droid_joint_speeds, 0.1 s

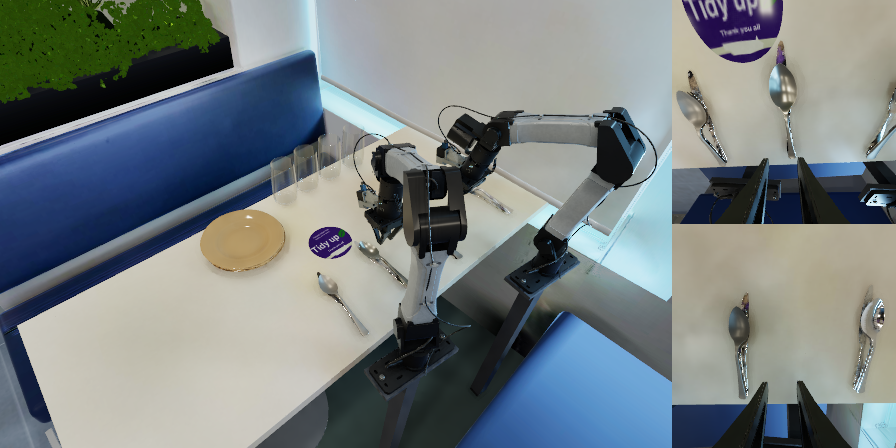R joints 15 80 59 -55 2 8, 275 -162 125, 25 3 -97, 12 -99 0, 31. L joints -25 96 73 -70 -1 -25, 260 111 113, -3 4 -100, 0 -100 -4, 31. Camera -283 630 901, 59 -40 -71, -56 -83 0

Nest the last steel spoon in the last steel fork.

[0.00, 0.00, 0.00, 0.00, 0.00, 0.00, 0.68, -0.02, -0.02, -0.02, 0.02, -0.04, -0.01, 0.67]
